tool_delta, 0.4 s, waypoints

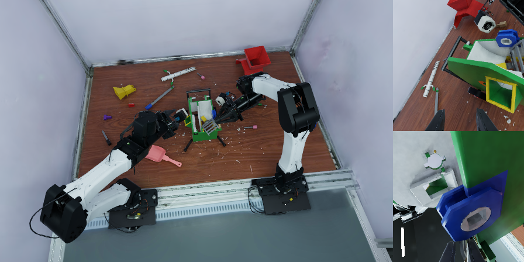R 72 795 461, -83 34 -44, 45 88 -17, 10. L -98 743 455, 49 39 78, 52 58 -62, 30. Camera 936, -2 89 46, 100 2 0

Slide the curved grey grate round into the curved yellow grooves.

R500500512500500500499 L500500500500500500501
